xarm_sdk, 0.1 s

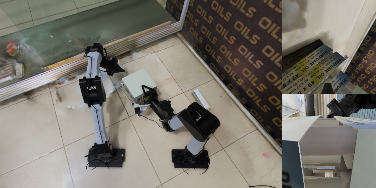R 331 31 147, 80 60 -1, 1 1 100, 87. L 489 162 129, 10 -75 -65, 48 -54 70, 0. Camera -112 46 927, 48 0 -88, 1 -100 1
right.set_servo_cartesian([330.9, 31.0, 146.9, 90.6, 0.0, 127.0])
right.set_gripper_position(781)
left.set_servo_cartesian([489.1, 162.1, 129.0, 133.1, 17.7, 23.6])
left.set_gripper_position(0)

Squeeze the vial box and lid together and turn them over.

right.set_servo_cartesian([330.9, 30.8, 140.8, 92.1, 0.1, 127.1])
right.set_gripper_position(850)
left.set_servo_cartesian([489.2, 159.6, 124.6, 133.2, 17.6, 22.7])
left.set_gripper_position(3)
